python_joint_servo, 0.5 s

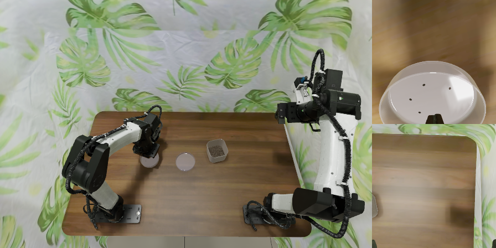R joints -12 78 98 -83 -7 -12, 282 -351 307, 47 2 -88, 3 -100 -1, 94. L joints -25 95 57 -52 0 -5, 246 196 37, -1 0 -100, -34 -94 0, 1. Camera -143 8 919, 54 2 -84, 1 -100 -2
right.servo_j([-0.216, 1.358, 1.713, -1.446, -0.123, -0.210])
right.gripper.move(0.094)
left.servo_j([-0.431, 1.662, 0.994, -0.915, 0.001, -0.079])
left.gripper.move(0.001)

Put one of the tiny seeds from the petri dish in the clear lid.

left.servo_j([-0.444, 1.644, 1.021, -0.962, 0.004, -0.093])
left.gripper.move(0.000)
